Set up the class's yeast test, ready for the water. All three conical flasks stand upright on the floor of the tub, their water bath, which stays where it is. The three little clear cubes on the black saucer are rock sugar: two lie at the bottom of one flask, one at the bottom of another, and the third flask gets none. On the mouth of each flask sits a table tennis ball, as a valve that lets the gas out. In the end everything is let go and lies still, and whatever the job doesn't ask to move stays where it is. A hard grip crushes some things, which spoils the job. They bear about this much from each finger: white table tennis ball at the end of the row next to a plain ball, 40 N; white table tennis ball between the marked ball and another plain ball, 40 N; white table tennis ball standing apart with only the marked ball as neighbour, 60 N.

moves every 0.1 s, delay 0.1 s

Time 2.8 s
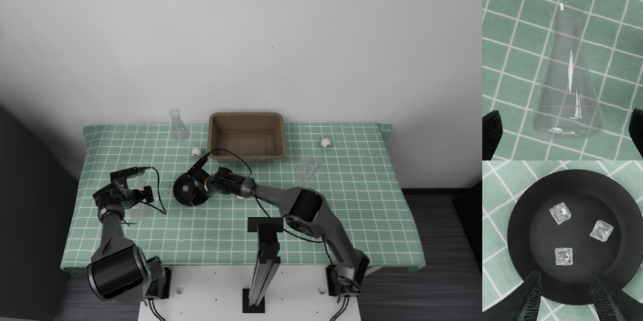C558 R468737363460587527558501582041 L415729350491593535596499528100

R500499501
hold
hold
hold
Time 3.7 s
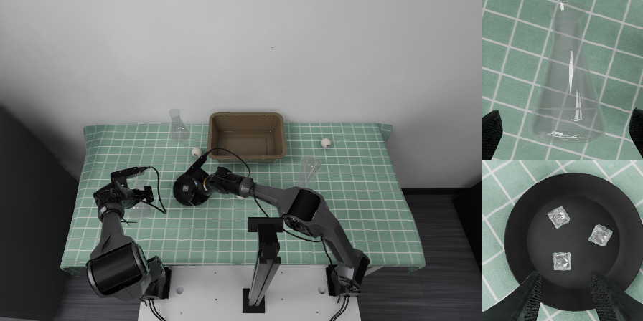C558 R465740365460587528557500582041 L414733352491594534596498528100

R486526506500497500500 L496542514
R488524504 L497539514502500502500
R491516502500499502494 L498530511502500502490
R493509502501499503494 L499522508501500502490
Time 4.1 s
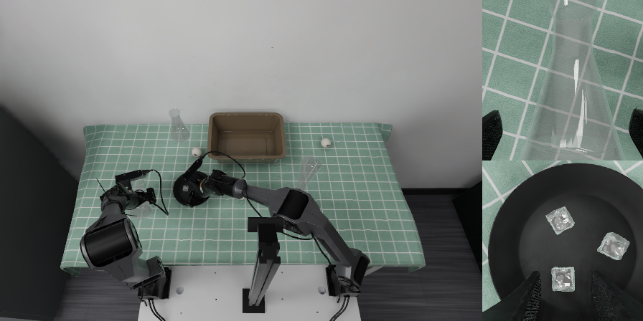C558 R463749366461588527555499583036 L412745356491593535596499529093

R495503501 L500512504501500501494
R496500500 L501506501
R498501499500499501466 L501503499500501500460
R499502499499500501466 L502503498500501500460
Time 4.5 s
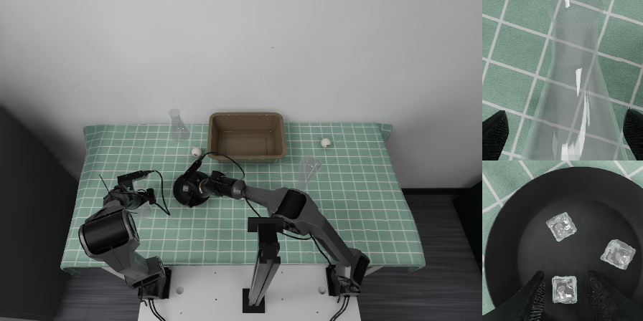C558 R462749367460587528555499584019 L412747357490593536596499529073

R499502499499500501481 L501503498500500500460
R499502499499500501483 L501502498500500501460
R499502499500500501483 L501502498499500500460
R500502499500500500483 L501502498499500500460
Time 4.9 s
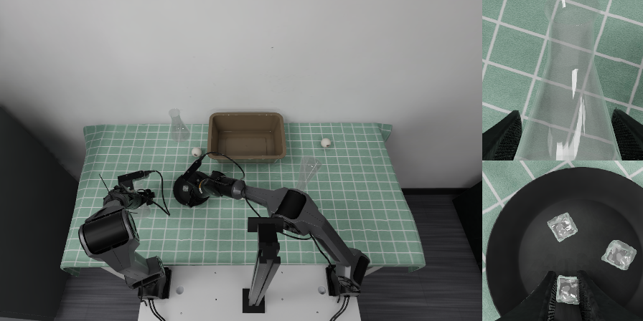C558 R462749367459587527555499584018 L412747357490593536596499528069

R501494500 L501493498
R502486499 L501484498
R511471505496505501490 L503471504502503503490
R520456511493510503490 L503457513506506507490
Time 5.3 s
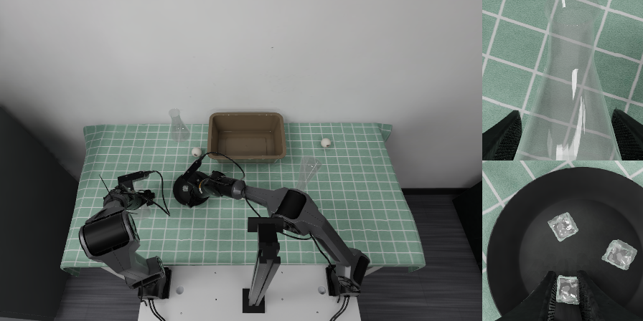C558 R463748366460588526555500583018 L414746355491594533596499528070

R537447521488519507490 L508460533514513514490
R550445528484526510490 L514468547519519518490
R559450527481531512490 L530476555524525518490
R563455522478532512490 L542478557528528516490
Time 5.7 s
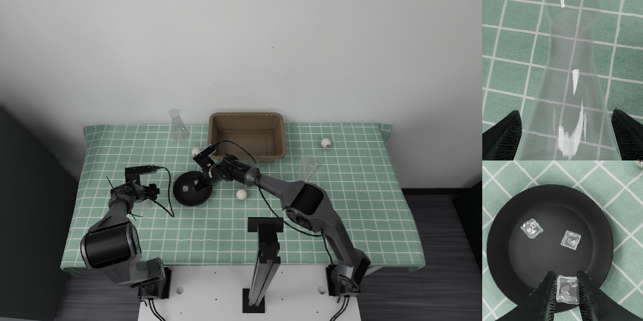C558 R476731374458587524573517566018 L419738366485586549599511510070

R561457514478531513490 L558479550529530511490
R560456509478530515490 L567477544529532507490
R558454503479529516490 L576474534528532502490
R557454499479529517490 L582472526526532498490
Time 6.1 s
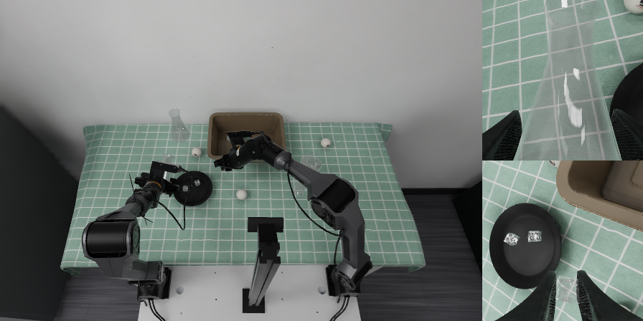C558 R498715380450585519586545525018 L442735379503567574594523475070

R552455494480527518490 L584471513524531494490
R549456491481525518490 L585470503523531491490
R536466491485519515490 L584470492520531489490
R525475491489513511490 L583469484518531487490
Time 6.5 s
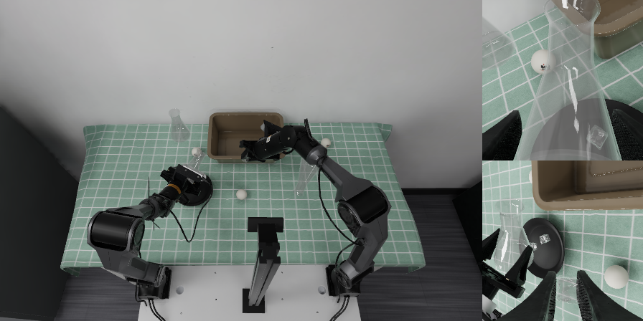C558 R511703379441579520579560495018 L465731379531552580585523452070

R512486493493507506490 L578469475516529485490
R506493494496503503490 L574469469514528484490
R503496495 L556472474511522486490
R503497496 L540475482509516489490
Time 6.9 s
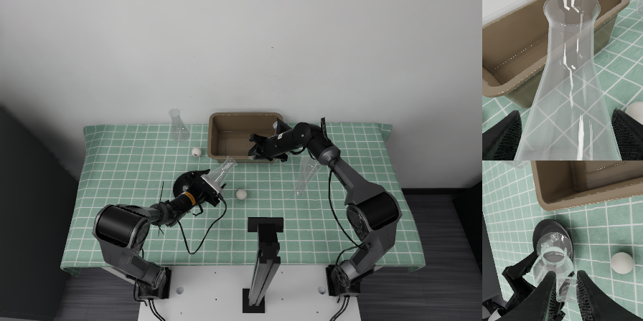C558 R514700378439577519576564487018 L489726368562537570568519429070

R502496497 L523480492507509492490
R502496497 L513483499505505494490
R502497497 L507485502504502496490
R501498498 L506486503504501496490
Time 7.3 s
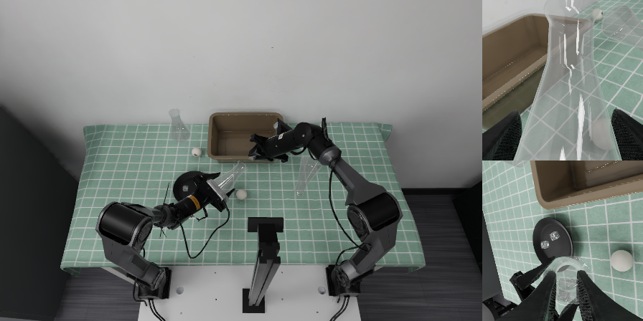C558 R514700377439577519576564487018 L493725366566534567565518426070

L505486504504501496490
L504485504504501497490
L503487504504500497490
L503489504503500498490
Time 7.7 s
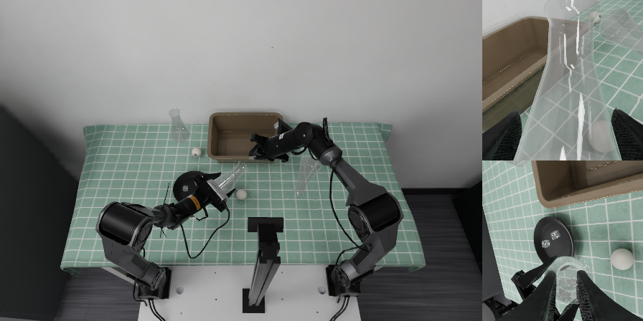C558 R514699377438577519576564487018 L493724366567532567565517426070

L502490504503500498490
L501493503
L501496502
hold
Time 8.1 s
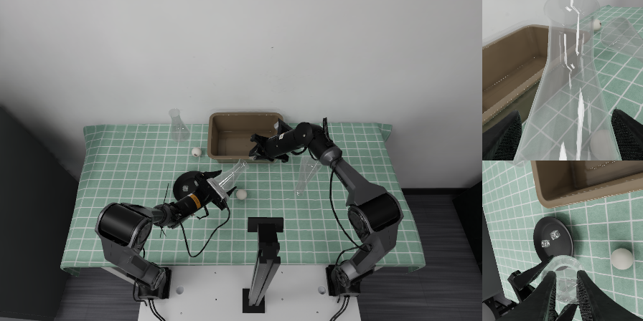C558 R514700377438577519576564486018 L494722367568529567565518426070

hold
hold
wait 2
R493507499
R485514498499500501490
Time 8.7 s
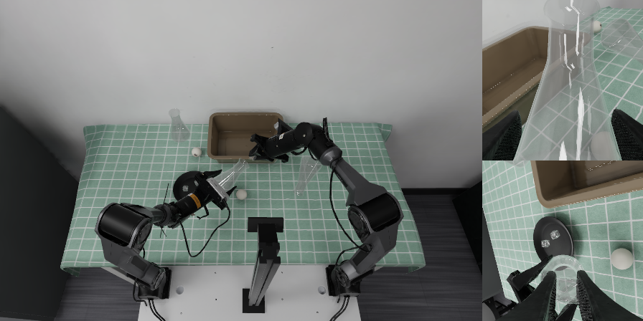C558 R515700377439577518576564486018 L494722367568529567565518426070

R481517497
R480517496
R484515497
R488512499
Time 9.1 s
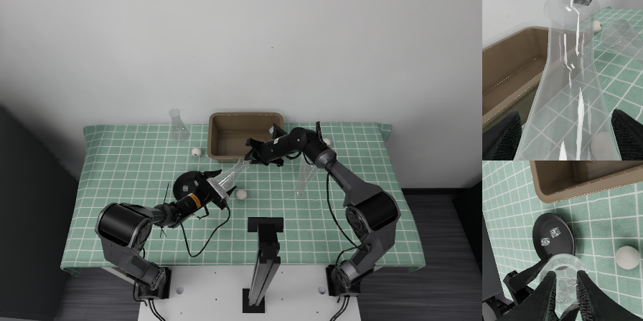C558 R510705375438576518575564486018 L494722367568529567565518426070

R492508500
R495506501
R496504502501500501514
R497503502501500501509
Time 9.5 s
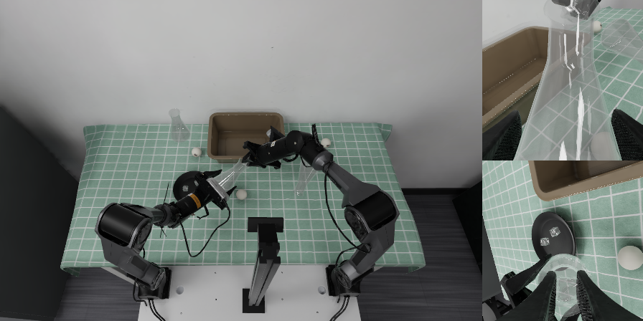C558 R509706375437576518575565485023 L494722367568529567565518426070

R497502502501500500505
R498502502
R503497505
R508491507
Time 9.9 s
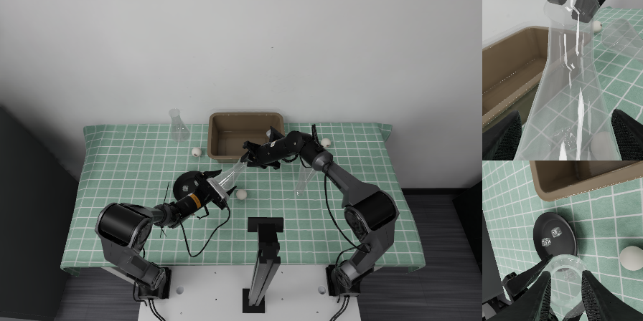C558 R508706375437576518574565485026 L494722367568529567565518427070

R512486508
R516484508
R513489506
R508493503
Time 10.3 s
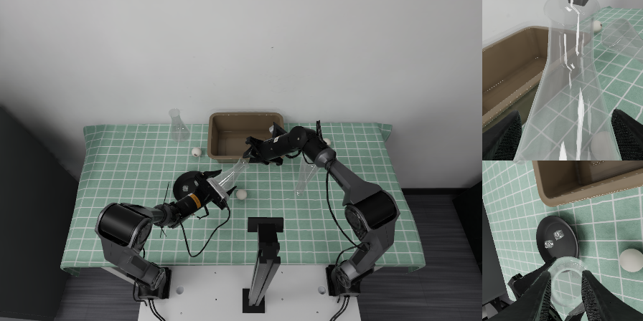C558 R511702377437575518574566484026 L494722367568529567565518427070

R505496501
R504497500
R504497501
R504497501
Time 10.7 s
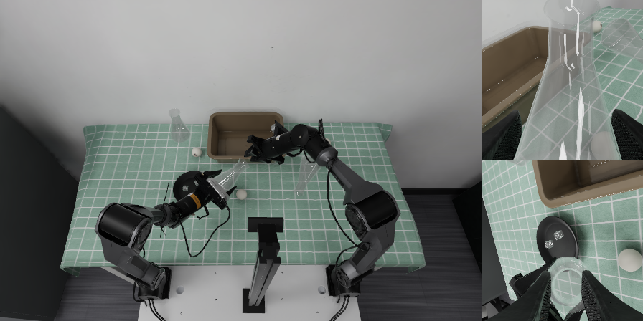C558 R512702378437576518574565485026 L494722367568529567565518427070

R503497501
R502498500
hold
hold
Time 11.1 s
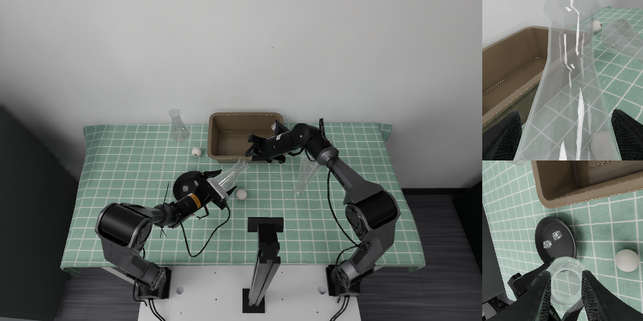C558 R512702378437576518575565485026 L494722367568529567565518427070

hold
R499500500502502500539
R498502499504503500539
R495506498509508499524
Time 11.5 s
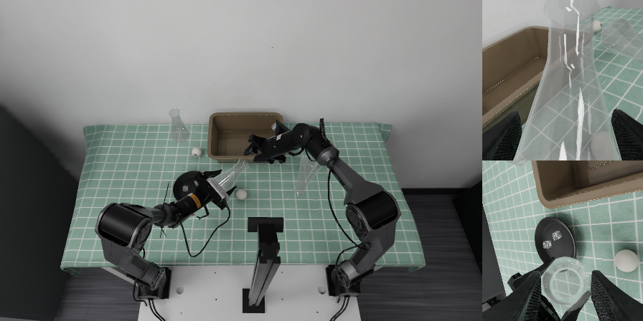C558 R513701378438576522575565486062 L494722367568529567565518427070

R492510497512513498505
R486514495512513498500
R483517494511512499500
R479520492507507500500
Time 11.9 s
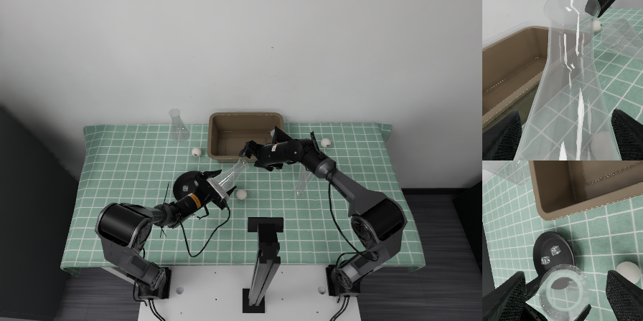C558 R509706376444574538575564485064 L494722367568529567565518427070

R476522489504504501500
R480520491
R484521493
R491517496
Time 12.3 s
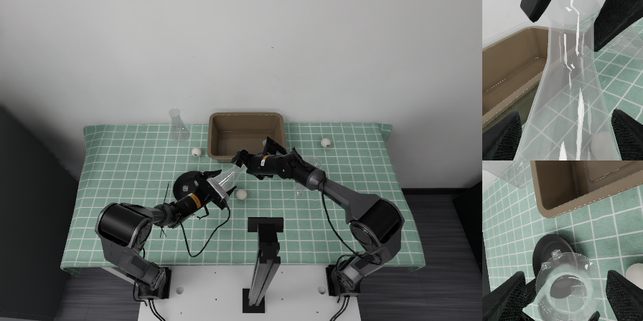C558 R504710373445572541574565485064 L494722367568529567565518427070

R495511498
R497508499499501500460
R497506499499501500460
R497506499499500500460
